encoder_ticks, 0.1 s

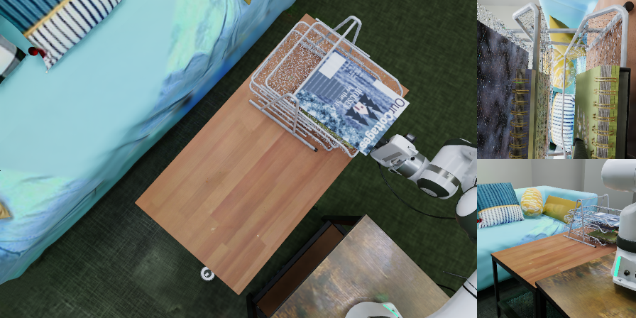R joints -79 72 5 -97 93 94 -34, 379 -445 45, 99 15 -2, -2 1 -100, 28. Camera 456 31 1168, 12 -10 -99, -70 -71 -1
1149,2866,2105,949,3106,3116,1662,28

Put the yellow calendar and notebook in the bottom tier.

1150,2888,2118,976,3126,3121,1662,0
